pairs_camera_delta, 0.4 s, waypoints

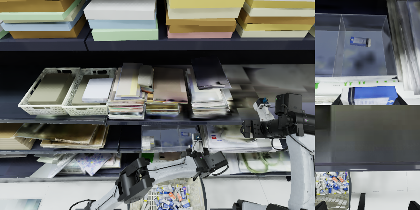R 397 105 674, 1 22 98, 100 1 -1, 95. L 187 223 830, 3 -19 98, 100 -6 -4, 56. Camera 882, 0 -65 -76

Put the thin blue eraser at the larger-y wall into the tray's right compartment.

R: position x=+0 y=+0 z=+0 grip=+1 | L: position x=+0 y=-25 z=+48 rotation rx=-1.0 ry=+0.4 rz=+0.3 grip=-11
